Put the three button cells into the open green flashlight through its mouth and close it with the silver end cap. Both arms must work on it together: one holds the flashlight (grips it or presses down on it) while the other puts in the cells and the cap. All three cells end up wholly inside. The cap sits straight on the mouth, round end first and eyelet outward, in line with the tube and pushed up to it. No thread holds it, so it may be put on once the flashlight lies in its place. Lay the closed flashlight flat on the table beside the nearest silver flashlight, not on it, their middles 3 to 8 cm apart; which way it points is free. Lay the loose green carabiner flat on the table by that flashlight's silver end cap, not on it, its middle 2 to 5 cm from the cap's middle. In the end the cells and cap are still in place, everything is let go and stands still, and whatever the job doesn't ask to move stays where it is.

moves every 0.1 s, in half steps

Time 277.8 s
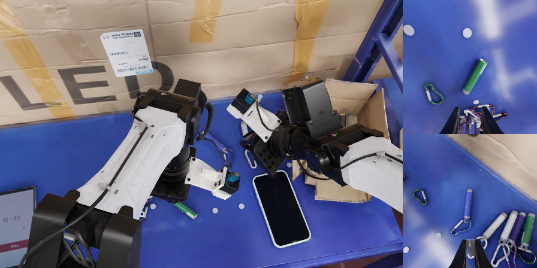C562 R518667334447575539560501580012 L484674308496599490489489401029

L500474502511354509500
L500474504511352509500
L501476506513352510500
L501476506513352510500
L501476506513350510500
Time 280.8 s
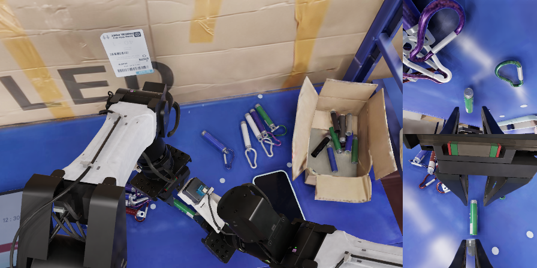C562 R495675299440569541558501582012 L484679309523595478561503579029

R501508510504506500500 L497498512502494496500
R501500510504506502500 L497500512502496496500
R501500508 L497500512502496496500
R503502508 L495498511
R503504508 L495498511504496498500
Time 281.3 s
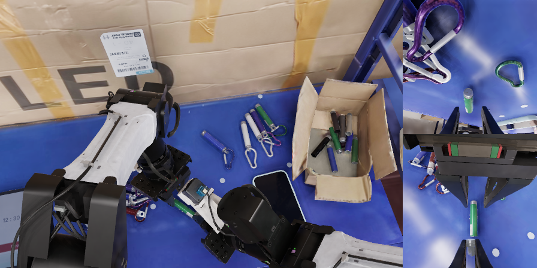C562 R495675299439568542558501582012 L485679309524594477561503579029

R503504508 L495496511504496498500
R503504506 L495496511504496498500
R503504506 L495496511504496498500
R505504507 L495496511504496498500
R505504507 L495496511504496498500
R505506507 L495496511
R505506507 L497498508
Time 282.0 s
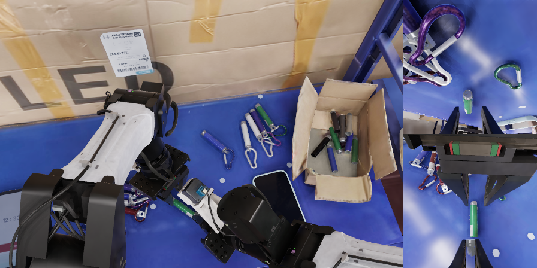C562 R495674299439567542558501582012 L484680310524595478560503580029

R505504507 L499496506
R505504509 L502496504
R505504509 L502496504
R503504508 L502496504
R503504508 L502496504
R503504508 L502496504
R503504508 L502496502
R503504508
R503504506
R503502504
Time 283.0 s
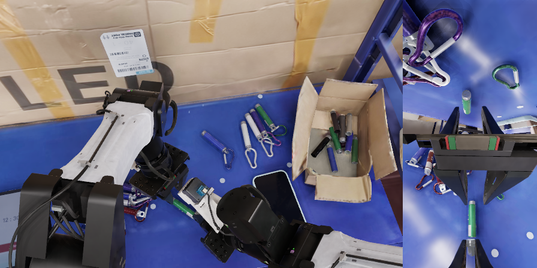C562 R495675300440568543559501581012 L484679310525595479560502580029

hold
hold
hold
hold
L498504500498500500500
L498510498
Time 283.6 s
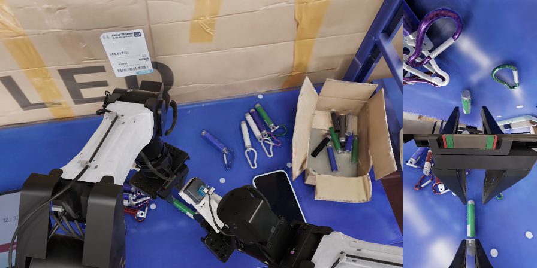C562 R495675300440567544560501580012 L484679310525595479560502580029

L498510498
L498514496494500501500
L497520492492500501500
L497526490490500501500
L497528488488500501500
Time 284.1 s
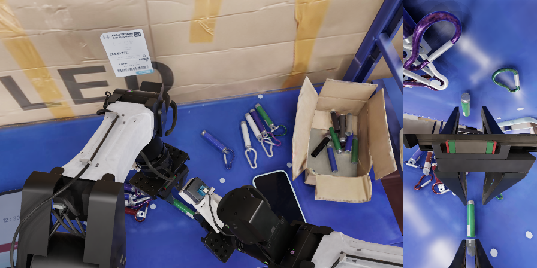C562 R495675300440567544560501580012 L484681310525594478560502580029

L497530488488500503500
L497530488488500503500
L497522490490500501500
L497522490490500501500
L497522490490500501500
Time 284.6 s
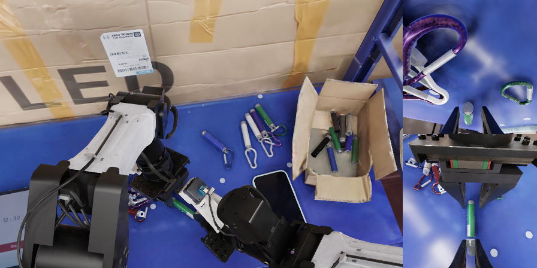C562 R495675300440567544560501580012 L484684309525594475559506580029

L497526488490500503500
L497528488488500503500
L497526488490500503500
L500500500500500500500
hold
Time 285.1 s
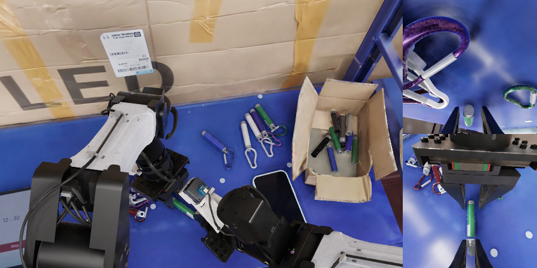C562 R495675300440567544560501580012 L484684309525593473559507580029

hold
hold
L500502498500500500471
L500504498498500500471
L498504496498500500489
L498502496498500502489
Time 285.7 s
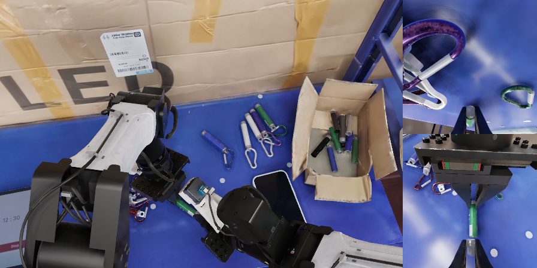C562 R495675300440567544560501580012 L484684309525593474559506580011

L498502496498500502489
L498502496
L498502496
L498504496
L498502496
L498502496
L498502496
L498502496
L498502496
L498502496
L498502496
L498502496
L500502496
L500502496
L500502496
L500502496
L500502496
L500502496
L500502496
L500502496
L500502496
L500502496
L500502496
R502504500498500498500 L500502496
R504510502497500496500
R504512502
R504516500497500494500
R506520501495500493500
R506520501495500493500
R506522501495500493500
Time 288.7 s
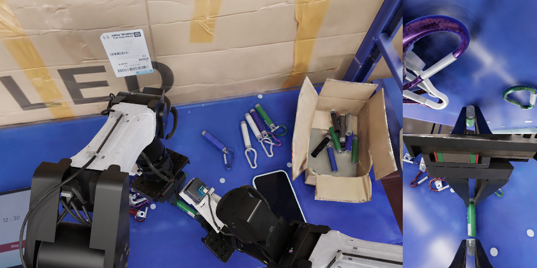C562 R496677300442569543560501580012 L484685309525593474559507581011

R506524499495500491500
R504522498495500493500
R504522497495500493500
R504522497495500493500
R504518498497500494500
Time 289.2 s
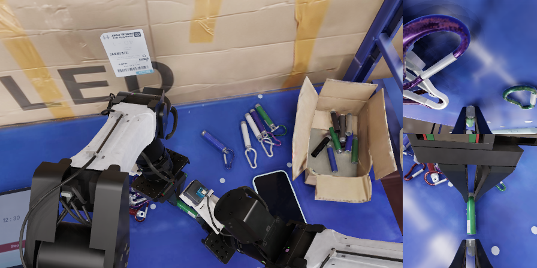C562 R497680300444572542560500580012 L484685309525593474559507581011

R504518498495500493500
R504518498495500493500
R504520497495500493500
R504522497495500493500
R504522497495500493500
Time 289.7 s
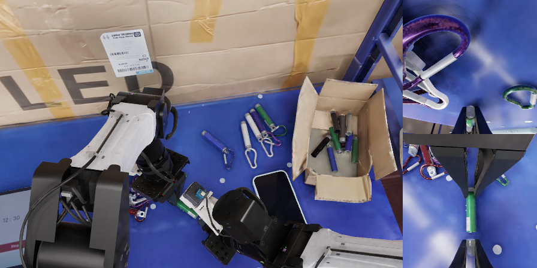C562 R497683299446574541560500580012 L484685309525593474559507581011

R504520497495500493500
R504520497495500493500
R504520497495500493500
R506522497495500493500
R509526495493500491500
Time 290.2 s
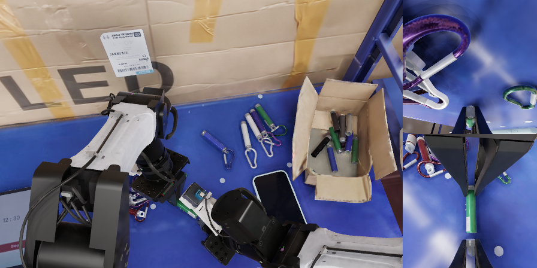C562 R497684299446574540560500580012 L484685309525593473559507581011

R500500500500500500500
R500500500
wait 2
R502504502
R502504504500502498500
R497506506
R497506506
R493504507
R493506507
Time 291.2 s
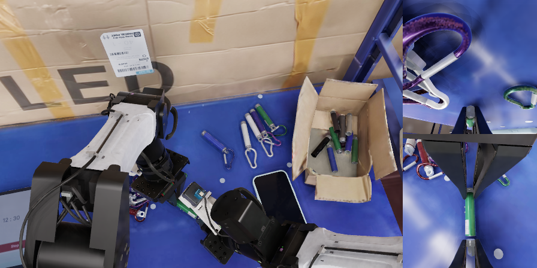C562 R496684300446573541560500580012 L484685309525593473559507581011

R493504509
R491506509
R493506505
R495506505
R498506504
R498504504
R496504503
R496506503
R498506504
R497506506
R497506506
R498506504
R498506504
R498506504
R496504503
R496506503
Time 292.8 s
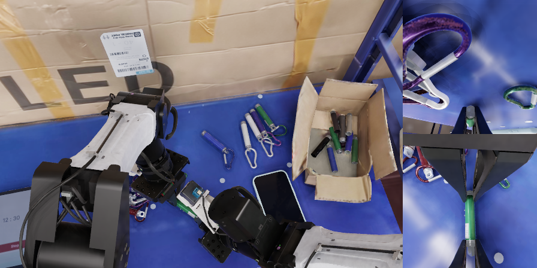C562 R496684301446573541561500580012 L484685309525593473559507581011

R498504504498500498514
R498504504500500498514
R496502503500500498508
R496502502
R496502503
R498502504
R495502505
R491502505
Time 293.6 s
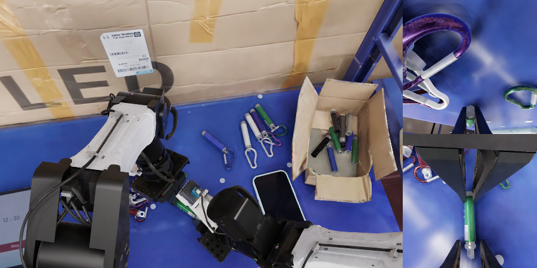C562 R495684301446573542561499579025 L484685309525593473559507581011

R489502509
R487502510
R491502507
R496502503
hold
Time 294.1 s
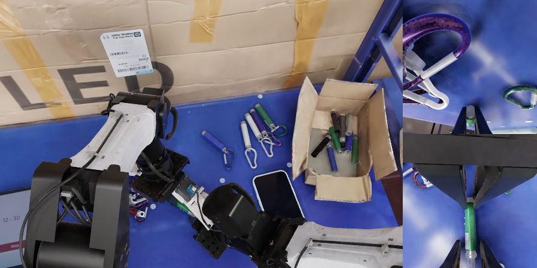C562 R494684302446573542561500579025 L484685309526593473559507581011

hold
R498502502498500498495
R498502502498500498495
R500502502498500498495
R500502500500500498495
R500502500500500498495
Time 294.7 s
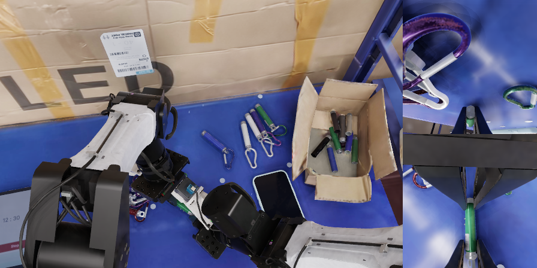C562 R493684302446574542561499579017 L484685309526593473559507581011

R500502500500500500495
R500502502498500500495
R500502502498500500495
R500502500498500500495
R500502500498500500495
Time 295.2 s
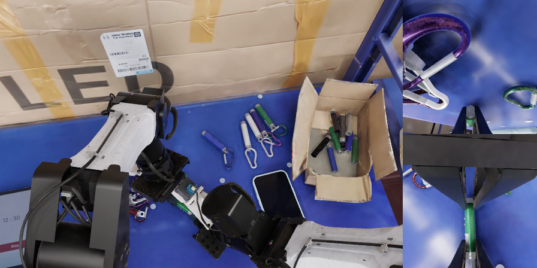C562 R493684302446574542561499579013 L484685309526593473559507581011

R500502500500500500508
hold
hold
hold
R500502500498500500490 L498498502500500500516
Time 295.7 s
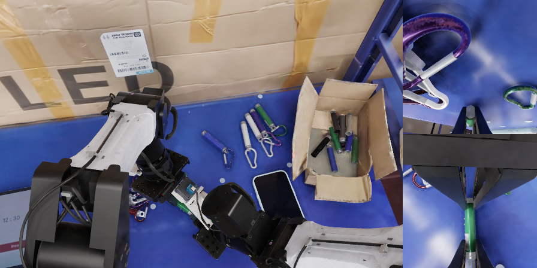C562 R493684302446573542561499579013 L484685309526593473559507581012

L498494502500500500516
R500502500500500500488 L498490504500500500513
R500502500500500500488 L499488510
R500502500498500500488 L496476514502500498505
L494464517502500498505
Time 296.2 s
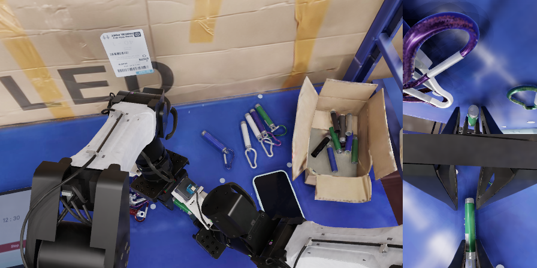C562 R493684302446573542561499579013 L483684309525593472559509580028

L480444520508500503505
L468426516511502505500
L449416508522504515500
L437406507534506522500
L425398501541508527500
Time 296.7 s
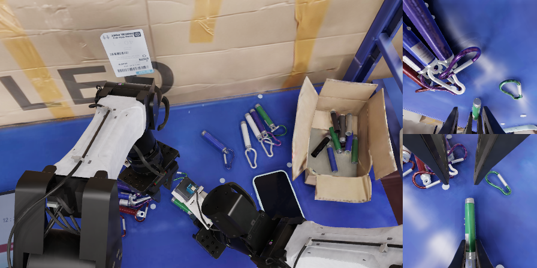C562 R493684302446573542561499579013 L476677311516597480560507580031

L420402498543510529500
L433428502533508524500
L432438498531510524500
L428440493531514524500
L427436489529514524500
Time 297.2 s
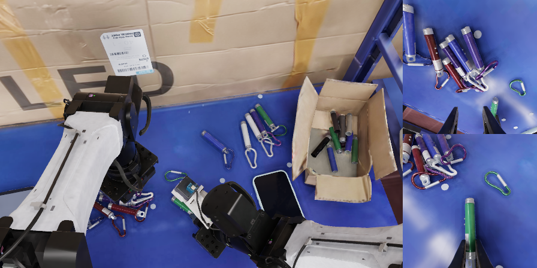C562 R493684303447574542561500579013 L464668308500600495563504577031

L421424490535514524500
L418424492537516527500
L425430489533516524500
L426430493533516526500
L432436496531516524500
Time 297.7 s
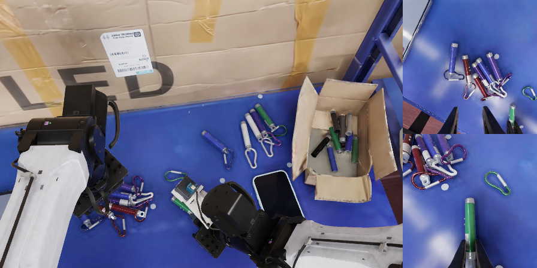C562 R493684303447574542561500579013 L450660303486599509568503573031

L438440495530514522500
L446442498528514519500
L463450504522510515500
L469454506521510513500
L473456507519508512500
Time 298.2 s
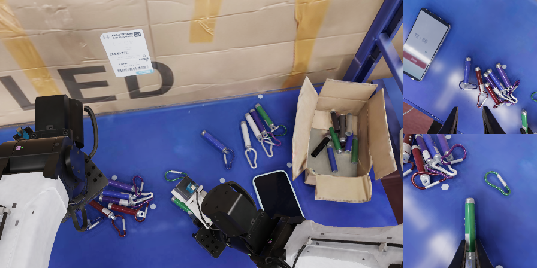C562 R493684303447574542561500579013 L442656301478596518572504569031

L471456503521508511500
L473454503521506511500
L475454503521506509500
L477456505519506508500
L477458505519506508500
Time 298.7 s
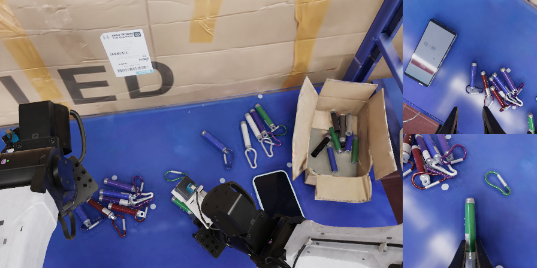C562 R493684303447574542561500579013 L438654300475594522574504568031

L481458506519504508500
L487460507517504508500
L491462509517502506500
L493464509516502504500
L493466507516502504500
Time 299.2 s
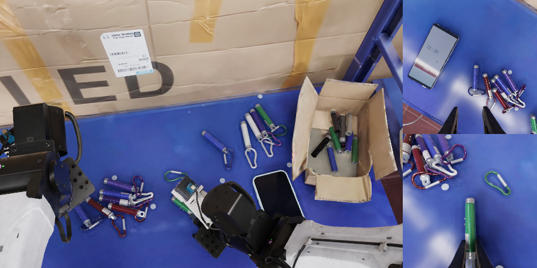C562 R493684303447574542561500579013 L437654300474594523574504567031

L493464507516502504500
L493464507516502504500
L493464509516500504500
L493464507516500504500
L493464507516500504500
L495464507516500504500
L495464507516500504500
L495464509516500504500
L495464509516500502500
L495464509516500502500
L495464509516500502500
L495464509516500502500
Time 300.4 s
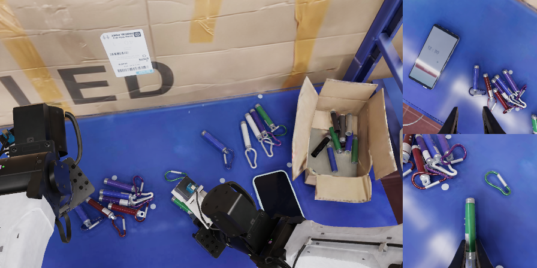C562 R493684303447574542561500579013 L437653300473593524575505566031

L495464509516500502500
L497468508514500502500
L499476508510502501500
L499486508506502501500
L499492508
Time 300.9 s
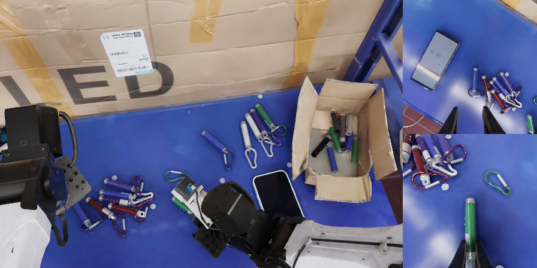C562 R493684303447574542561500579013 L436650300472592528574502567031

L499492508
L501492506
L501492506
L501492506
R500486500 L501492506
R500472500 L501492506
R502450500 L501492506
R500428502 L501492506
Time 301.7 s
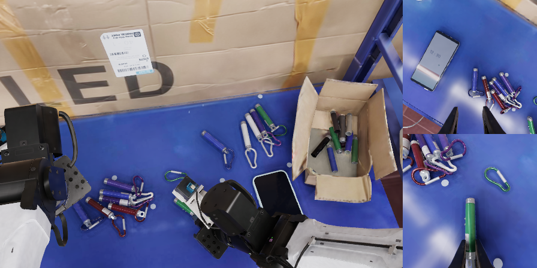C562 R495683301450577540561499579013 L436650300472592528574502567031

R496416518505504505490 L501492506
R490408533509510511490 L501494506
R496426548509524511490 L502496504
R503442555509538511490
R508454567511548511490
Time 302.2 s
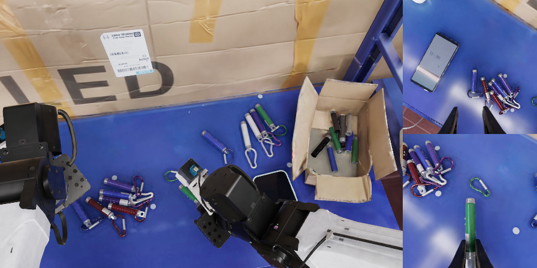C562 R497675306455578544569499572013 L436649301472591529574501567031

R507460577512552514490
R508466586512556514490
R510470588512556514490
R512466588514556514490
R512464588514558514490
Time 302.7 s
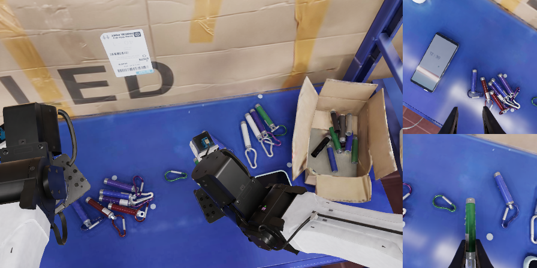C562 R501675318471577557589499546013 L436649301472591530575501567031

R512464588516558514490
R512466586514558514490
R516468585515558512490
R518470585515558512490
R520470583515558510490
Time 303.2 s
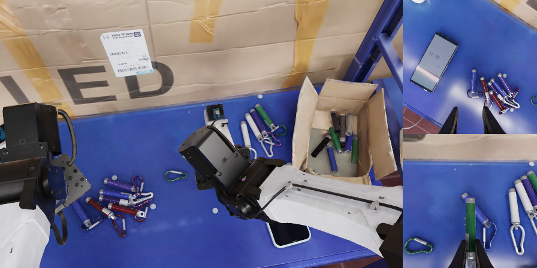C562 R505674332491575565599500514013 L436649301472591530575501567031

R522472581515558510490
R523474579515558508490
R523474577515558508490
R518476554513542506490
R518482549513540506490
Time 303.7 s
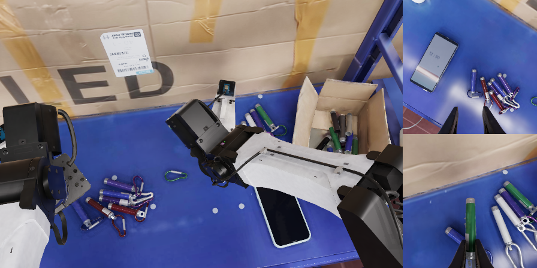C562 R508673344510574567599502483013 L436649301472591530575501567031

R519484545512538503490
R513486544514534504490
R512492538512524503490
R511494529512514501490
R504494531512508501490
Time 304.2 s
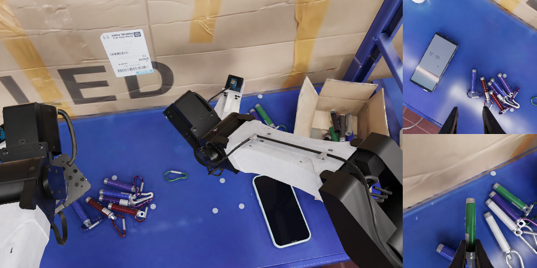C562 R511676348519574564595502469013 L436649301472591530575501567031

R498492532514506502490
R494490534516504504490
R490490533516504504490
R490490535516504504490
R490488531516502504490
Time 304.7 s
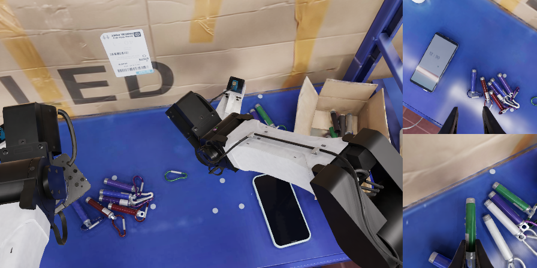C562 R512679349521575563595501468013 L436649301472591530575501567031

R490482529516502504490
R489478527516502504490
R491478525516502504490
R491478523516502504490
R491478523514502502490
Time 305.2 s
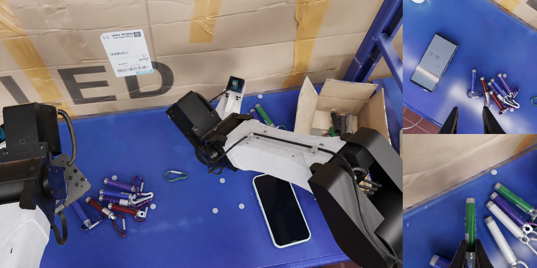C562 R512679350520574564595502468013 L436649301472591530575501567031

R493480523514502502490
R493480521514502502490
R493480521514502502490
R493480521514502502490
R493480521514502502490
R493480521514502502490
R494482519512502501490
R494486515508500501490
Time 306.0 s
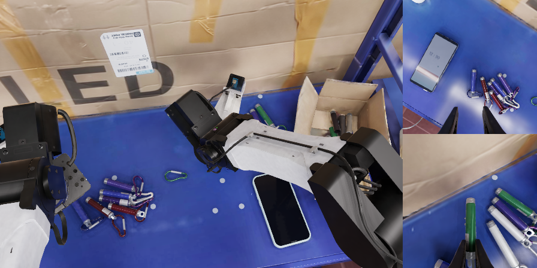C562 R512678352520571567594505467013 L436649301472591530575501567031

R495490509
R497492508
R497494506
R497494506
R497494506
R497494506
R497494506
R498494504
R498496504
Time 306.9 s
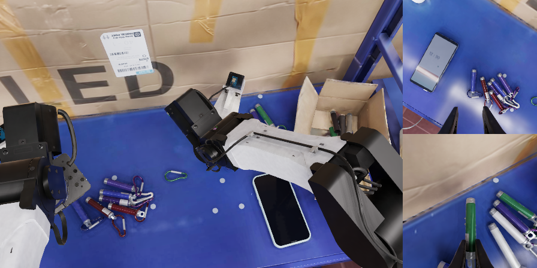C562 R511677352520571568594505467013 L436649301472591530575501567031

R498496502
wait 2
R502502502
R505508505500502498490
R507510505
R510516503496502498490
R510516501496502498490
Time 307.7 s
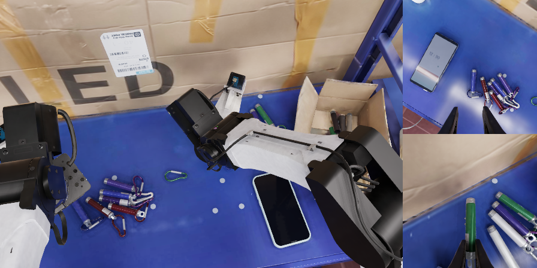C562 R512678353521571568594504466013 L436649301472591530575501567031

R508514501
R506516499496502498490
R504518497
R502518496496500498490
R502518496496500498490
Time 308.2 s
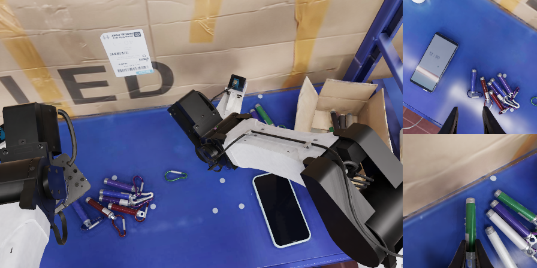C562 R513681353523571566594502466013 L436649301472591530575501567031

R502518496496500498490
R504518497496500498490
R504518497496500498490
R502518496496500498490
R502518496
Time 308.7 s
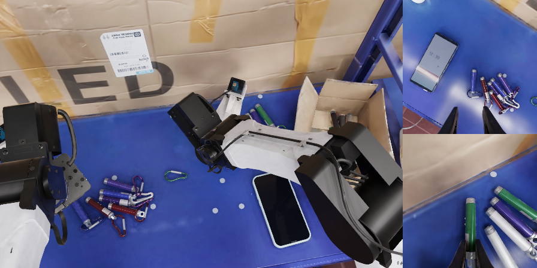C562 R514684353524572565594500465013 L436649301472591530575501567031

R503520494495500495490
R503518494
R505520495494500497490
R505524491493500495490
R500500500500500500490
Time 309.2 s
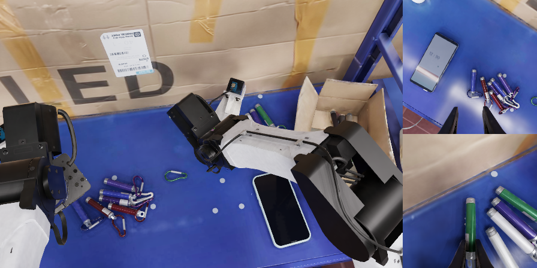C562 R514684354525572565594499465013 L436649301472591530575501567031

hold
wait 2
R500504496
R502508496
R502510496498500498490
R503514494
